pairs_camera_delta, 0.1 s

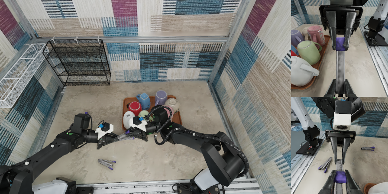R -84 175 757, -96 24 11, -12 -78 61, 17. L -146 206 782, 91 17 37, 13 75 -65, 16. Camera 883, -2 -64 -77

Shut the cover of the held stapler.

R: position x=+11 y=+18 z=+20 rotation rx=-2.1 ry=+2.5 rz=-1.4 grip=-3 | L: position x=+1 y=-1 z=-3 rotation rx=-0.3 ry=+0.7 rz=-0.6 grip=-16
